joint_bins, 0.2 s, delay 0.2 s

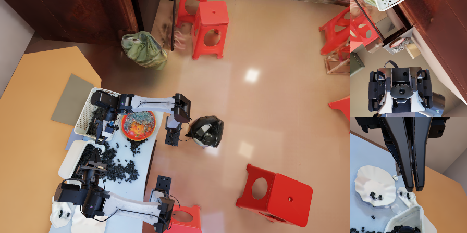R joints 6 76 71 -29 -71 -66, 297 -8 336, 17 97 -19, 85 -5 53, 22. L joints -3 77 89 -60 60 -99, 287 40 366, 29 -88 -37, 82 3 57, 5. Camera -53 49 1115, 5 -29 -96, -98 -19 0

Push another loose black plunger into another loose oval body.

118 143 150 92 134 102 0 141 128 132 121 127 133 128
